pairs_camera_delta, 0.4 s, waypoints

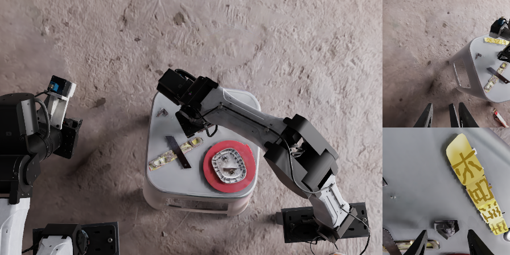R 22 -12 1066, 2 20 98, 89 -44 7, 53. L -249 -15 852, 19 -35 92, 94 34 -7, 34. Camera 1065, 0 -19 -98

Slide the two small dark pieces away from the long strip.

R: position x=-2 y=+0 z=+10 rotation rx=+0.2 ry=-0.6 rz=-1.3 grip=+1 | L: position x=+0 y=+0 z=+0 rotation rx=+0.0 ry=-0.1 rz=+0.0 grip=+2
